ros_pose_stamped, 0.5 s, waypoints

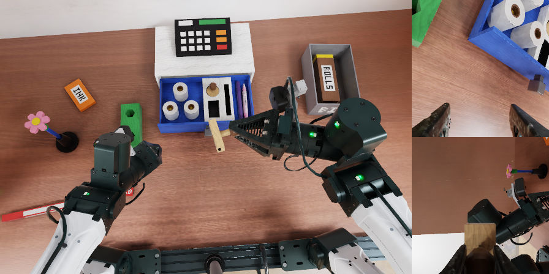R 242 -36 326, 28 96 -9, -2 -9 -100, 20. L 268 159 118, 58 -28 -77, 33 -78 54, 43. Camera 72 30 786, 32 -2 -95, -7 -100 0
right_pose: {position: {x: 0.2420, y: -0.0364, z: 0.3264}, orientation: {x: -0.731, y: 0.102, z: -0.095, w: 0.668}}
right_gripper: {position: 0.0201}
left_pose: {position: {x: 0.2678, y: 0.1587, z: 0.1179}, orientation: {x: 0.907, y: 0.246, z: 0.257, w: 0.226}}
left_gripper: {position: 0.0433}

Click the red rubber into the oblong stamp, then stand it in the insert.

right_pose: {position: {x: 0.2420, y: -0.0364, z: 0.3265}, orientation: {x: -0.731, y: 0.102, z: -0.095, w: 0.668}}
right_gripper: {position: 0.0000}
left_pose: {position: {x: 0.2181, y: 0.2193, z: 0.0911}, orientation: {x: 0.805, y: 0.557, z: 0.190, w: 0.076}}
left_gripper: {position: 0.0440}
